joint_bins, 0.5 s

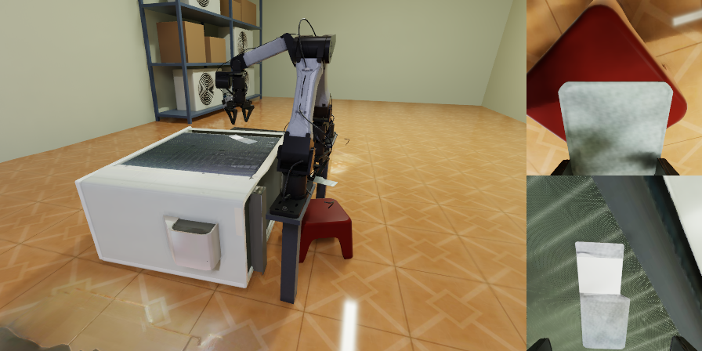R joints 13 118 97 -68 1 38, 387 -225 409, 1 -2 -100, -42 -91 1, 77. L joints -90 117 59 -32 1 -75, -4 -11 273, -2 0 -100, -26 -96 1, 55. Camera -136 929 664, 31 -87 -39, -94 -33 0

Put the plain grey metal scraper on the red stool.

130 136 132 129 126 133 210 125 141 126 141 127 125 121
